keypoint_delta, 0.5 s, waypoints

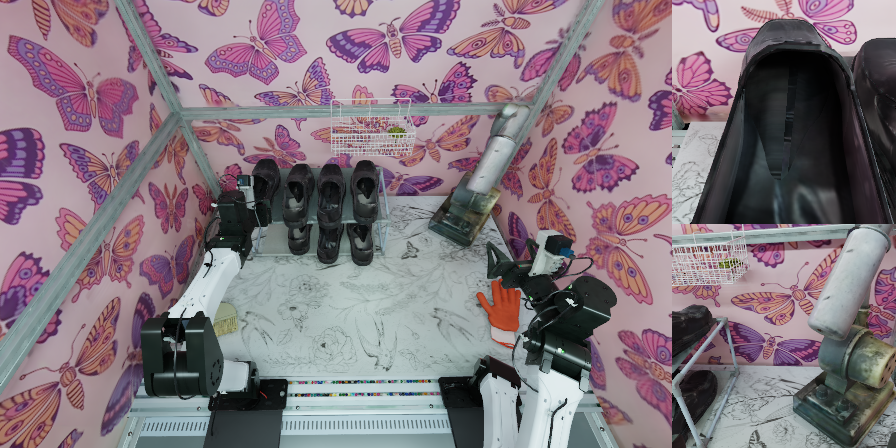R 386 517 364, -11 4 99, 99 3 11, 92. L -248 591 577, -3 36 93, 100 3 2, 69. Camera 868, -1 77 64, 100 1 0

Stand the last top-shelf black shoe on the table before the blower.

R501500501494501499503501501 L532447401394458513481463488
